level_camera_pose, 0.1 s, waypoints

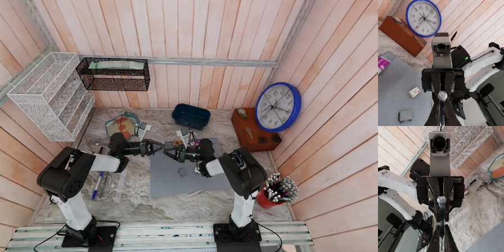R -76 667 402, -100 -4 4, 0 73 69, 6. L -92 649 421, 99 -5 9, 3 -72 -69, 6. Camera 853, 3 77 64, 100 -4 0
R481667351400496504500573569006 L477662355599495509503428431006

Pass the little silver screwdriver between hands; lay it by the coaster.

R481666350400495504499573569044 L477662355599495509503428431000
